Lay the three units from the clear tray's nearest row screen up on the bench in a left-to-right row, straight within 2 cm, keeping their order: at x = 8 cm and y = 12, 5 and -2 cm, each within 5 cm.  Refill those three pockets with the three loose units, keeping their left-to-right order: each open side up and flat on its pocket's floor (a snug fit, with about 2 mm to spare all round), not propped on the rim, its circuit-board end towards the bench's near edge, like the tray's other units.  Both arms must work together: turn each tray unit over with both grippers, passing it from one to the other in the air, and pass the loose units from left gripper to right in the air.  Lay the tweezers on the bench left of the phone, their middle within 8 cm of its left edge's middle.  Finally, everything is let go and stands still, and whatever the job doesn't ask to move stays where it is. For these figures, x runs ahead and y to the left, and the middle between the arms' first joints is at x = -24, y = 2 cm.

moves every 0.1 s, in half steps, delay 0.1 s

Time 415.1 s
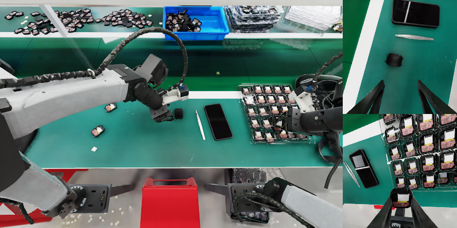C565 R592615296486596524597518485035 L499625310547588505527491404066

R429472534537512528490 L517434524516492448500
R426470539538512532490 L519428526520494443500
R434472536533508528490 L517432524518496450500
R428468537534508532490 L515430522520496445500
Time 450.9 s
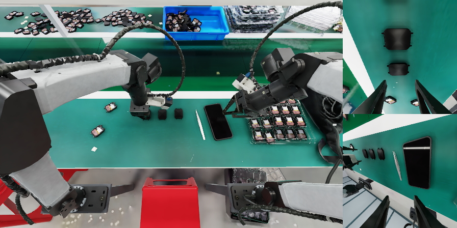C565 R548613304450587496587550500047 L471629314499600499504499400057

L443444478509484477500
L456466485513484470500
L467480494518482466500
L460490486521478459500
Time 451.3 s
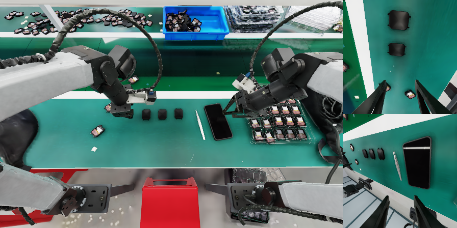C565 R548613304450587496587550500047 L460623309510599504515502401057

L455482497527474455500
L462478506531474452500
L467480510531474452500
L467482510531476454500
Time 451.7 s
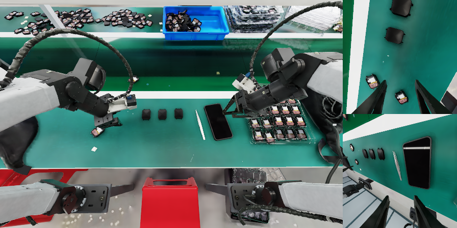C565 R548613304450587496587550500047 L449625304526596513533504406057

L467480510533476454500
L465480510533478454500
L463478510535478454500
L463476508535480454500
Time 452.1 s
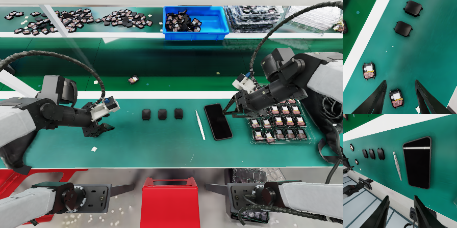C565 R548613304450587496587550500047 L441627301540588525548504412057

L462476506535480456500
L460476507537480457500
L460478505537482457500
L477474509533492470500
